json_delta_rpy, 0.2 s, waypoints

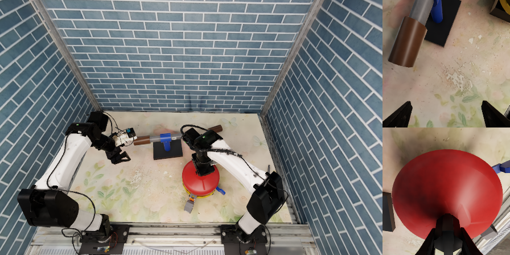R 224 -116 171, 1 1 -100, -93 -36 -2, 30. L 300 237 204, 21 -36 -91, -86 -51 1, 86. Camera -108 -59 899, 63 -1 -78, 0 -100 2

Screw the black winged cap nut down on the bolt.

{"right": {"position": {"x": -0.4, "y": 0.5, "z": 0.0}, "rotation": {"roll": 0.2, "pitch": 0.1, "yaw": -0.4}, "grip": 0.74}, "left": {"position": {"x": 0.0, "y": 0.2, "z": -0.1}}}
